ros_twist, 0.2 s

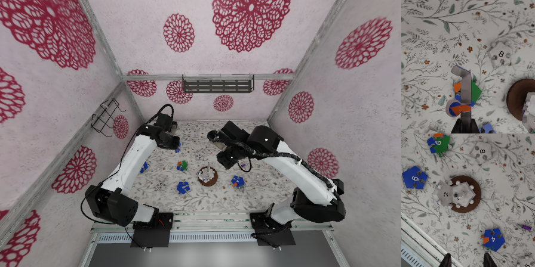R 206 -37 304, 28 26 -92, 69 -72 0, 30. L 331 202 228, 38 -18 -91, -22 -97 10, 8. Camera -56 59 799, 64 0 -77, 0 -100 0

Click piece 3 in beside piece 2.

right_twist: {linear: {x: -0.002, y: 0.002, z: 0.006}, angular: {x: 0.00, y: -0.03, z: 0.41}}
right_gripper: {position: 0.035}
left_twist: {linear: {x: 0.000, y: 0.000, z: 0.000}, angular: {x: 0.00, y: 0.00, z: 0.00}}
left_gripper: {position: 0.000}
